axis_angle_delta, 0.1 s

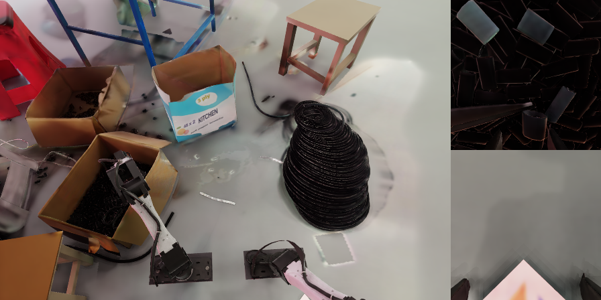R -253 -277 15, -38 7 -92, 14 99 1, 92. L 426 439 49, 13 7 -99, 84 -53 7, 37. Camera -149 1 1165, 56 -1 -83, -5 -100 -2

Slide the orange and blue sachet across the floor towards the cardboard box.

right position: 1.6 0.0 0.5; rotation: -0.23 0.47 -0.85 1.0
left position: 0.3 -0.2 6.7; rotation: 0.52 -0.86 0.01 1.5; gripper: 3.7
